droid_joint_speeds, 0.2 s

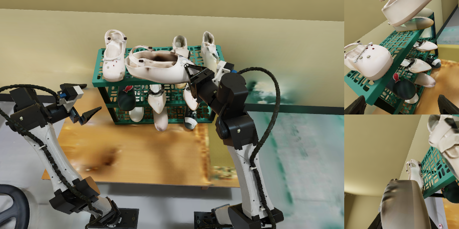R joints 19 84 115 -34 -16 78, 369 -54 553, 82 57 -6, 6 -18 -98, 45. L joints 38 91 115 -80 76 80, 329 278 451, 70 -68 -20, -70 -59 -40, 93. Camera -89 -14 998, 55 1 -83, 4 -100 2

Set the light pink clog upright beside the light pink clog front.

[0.14, 0.00, 0.00, 0.00, 0.15, 0.03, 1.00, -0.01, 0.00, -0.01, 0.03, 0.00, -0.02, 0.00]
